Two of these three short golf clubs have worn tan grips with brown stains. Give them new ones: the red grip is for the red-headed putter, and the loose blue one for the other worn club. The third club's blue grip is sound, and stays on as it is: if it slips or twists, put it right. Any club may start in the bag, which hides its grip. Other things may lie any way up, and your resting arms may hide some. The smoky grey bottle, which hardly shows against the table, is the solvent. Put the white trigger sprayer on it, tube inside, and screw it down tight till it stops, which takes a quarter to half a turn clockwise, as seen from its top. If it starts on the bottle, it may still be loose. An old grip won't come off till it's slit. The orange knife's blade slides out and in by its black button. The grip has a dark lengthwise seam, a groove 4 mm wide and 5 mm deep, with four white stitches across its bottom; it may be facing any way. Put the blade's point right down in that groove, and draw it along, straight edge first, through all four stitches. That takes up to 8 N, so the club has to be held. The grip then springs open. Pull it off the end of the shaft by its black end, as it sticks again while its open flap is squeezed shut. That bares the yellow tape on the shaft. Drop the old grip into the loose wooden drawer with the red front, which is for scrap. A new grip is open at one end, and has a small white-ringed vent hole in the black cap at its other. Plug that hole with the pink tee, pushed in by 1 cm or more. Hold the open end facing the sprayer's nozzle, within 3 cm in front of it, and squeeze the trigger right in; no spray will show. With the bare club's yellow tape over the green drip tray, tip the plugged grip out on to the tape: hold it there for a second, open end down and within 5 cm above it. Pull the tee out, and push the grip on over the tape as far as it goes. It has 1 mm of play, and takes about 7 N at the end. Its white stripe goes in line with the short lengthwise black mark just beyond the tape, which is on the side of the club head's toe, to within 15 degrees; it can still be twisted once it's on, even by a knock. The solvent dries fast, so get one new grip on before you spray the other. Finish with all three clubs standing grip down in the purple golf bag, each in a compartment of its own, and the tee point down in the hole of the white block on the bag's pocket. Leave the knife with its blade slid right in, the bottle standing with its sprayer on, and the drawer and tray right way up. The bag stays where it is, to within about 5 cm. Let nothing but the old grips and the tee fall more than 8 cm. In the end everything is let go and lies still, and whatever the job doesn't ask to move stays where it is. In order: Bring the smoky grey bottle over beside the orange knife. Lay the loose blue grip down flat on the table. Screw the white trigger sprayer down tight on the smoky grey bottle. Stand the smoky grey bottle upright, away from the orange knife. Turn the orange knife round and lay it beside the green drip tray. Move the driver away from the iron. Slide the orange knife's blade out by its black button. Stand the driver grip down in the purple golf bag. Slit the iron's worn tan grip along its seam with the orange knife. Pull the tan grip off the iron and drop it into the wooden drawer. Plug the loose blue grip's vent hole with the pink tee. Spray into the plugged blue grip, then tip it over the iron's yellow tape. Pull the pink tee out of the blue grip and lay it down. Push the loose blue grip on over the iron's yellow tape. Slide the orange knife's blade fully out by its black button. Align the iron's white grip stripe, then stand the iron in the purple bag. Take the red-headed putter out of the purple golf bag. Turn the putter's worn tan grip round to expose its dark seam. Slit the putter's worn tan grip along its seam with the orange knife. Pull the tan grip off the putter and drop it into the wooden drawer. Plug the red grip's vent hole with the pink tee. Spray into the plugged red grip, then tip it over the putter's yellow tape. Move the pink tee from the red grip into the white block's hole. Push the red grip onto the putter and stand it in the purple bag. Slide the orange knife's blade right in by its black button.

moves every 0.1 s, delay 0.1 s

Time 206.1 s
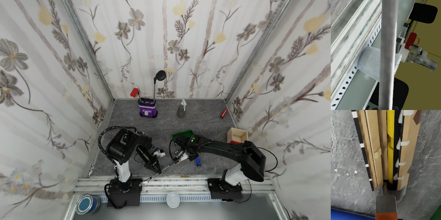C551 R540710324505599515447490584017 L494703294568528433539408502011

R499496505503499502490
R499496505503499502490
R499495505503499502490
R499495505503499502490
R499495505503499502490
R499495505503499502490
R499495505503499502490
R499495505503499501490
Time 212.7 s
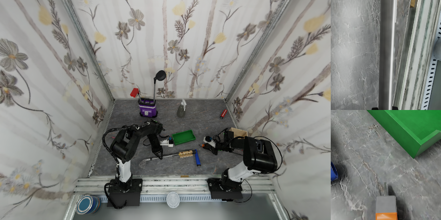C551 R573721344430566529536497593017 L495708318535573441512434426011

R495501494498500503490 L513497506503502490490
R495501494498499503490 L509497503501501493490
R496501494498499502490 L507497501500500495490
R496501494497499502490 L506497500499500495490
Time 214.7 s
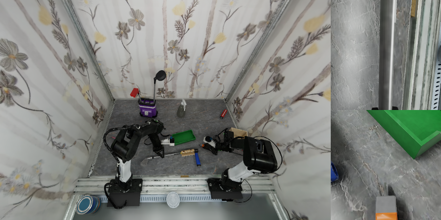C551 R573721344430565529536497593017 L497708320538572443507436424011

R496501494497500502490 L504497499499499497490
R496501494497500502490 L504497500499499497490
R496501494497500502490 L504497499499499497490
R496501494497500502490 L504497499499499497490
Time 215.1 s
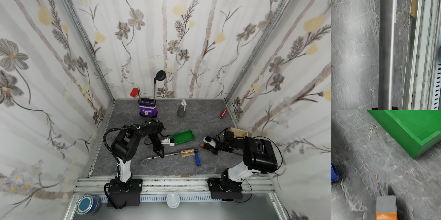C551 R573721344430565529536497593017 L497708320538572443507436424011

R496501494497499502490 L504497500499499497490
R496500494497500502490 L504497500499499497490
R496501494497500502490 L504497499499499497490
R496501494497500502528 L504497499499499497490
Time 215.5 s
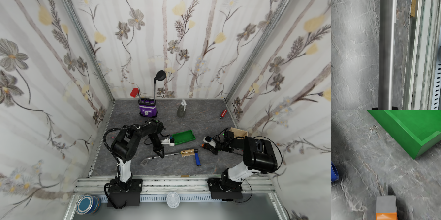C551 R573721344430565529536497593017 L497708320538572443507436424011

R496501494497500502528 L504497499499499497490
R497500495497500502523 L504497499499499497490
R498500497 L504497499499499497490
R498500498 L504497500499499497490
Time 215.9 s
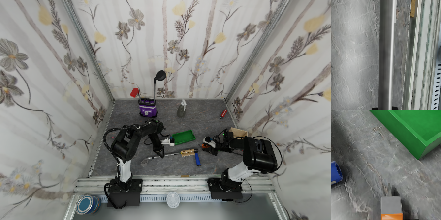C551 R572721343429565528535499594043 L498708320539572443507436424011

R499500498 L503498500
R511484494499499500500 L502499500
R522469490
R519458491499495497511
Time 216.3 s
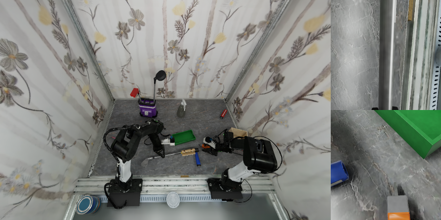C551 R575719341429566526536502593043 L498707320540571442506435424011

R508454493500489494511
R488460489497483491506
R477466485494480489500
R473467483494480487500
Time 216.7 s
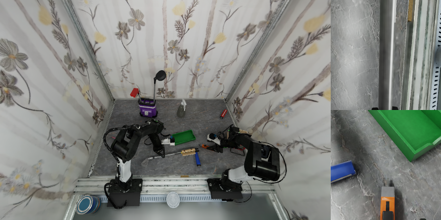C551 R574707341431570517523499597054 L499707320541571442506435424011

R475465483496482485500
R478462481498483484500
R480460478498485484500
R487467480499489486500
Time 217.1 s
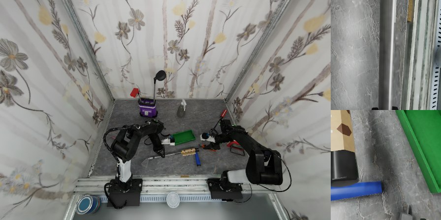C551 R564696337440580501499498600054 L499707320541571442506435424011

R493474482499493488500
R498481485499496491500
R499482489500497493500
R499482493501498494500
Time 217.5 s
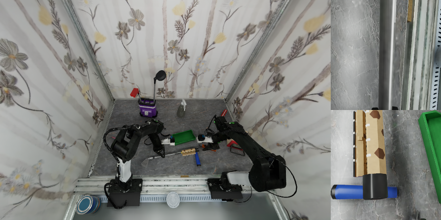C551 R561692331448585494490501599054 L499707320541571442506435424011

R499482495503498495500
R499484497503499497500
R500485498503499498500
R500487499503500498500
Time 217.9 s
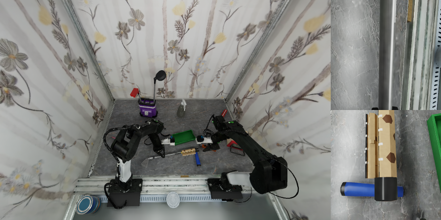C551 R560689329452587491487502599054 L499707320541571442506435424011

R499487500504500499500
R500489501504501499500
R500489503504501500500
R500489503504501500500
